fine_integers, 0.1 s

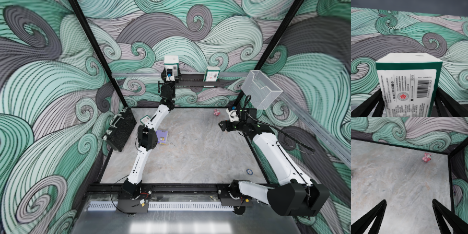R 364 -288 238, 68 14 -72, 20 -98 1, 93. L 621 79 496, 79 -5 61, -7 -100 2, 83. Camera -58 60 802, 65 0 -76, 0 -100 0
36437,-28824,23759,-28320,-2913,-11528,9279,62055,7918,49557,13467,-233,27548,8312

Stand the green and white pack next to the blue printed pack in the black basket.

36420,-28810,23748,-28327,-2897,-11513,9368,63008,7582,48165,13930,-510,27314,4300
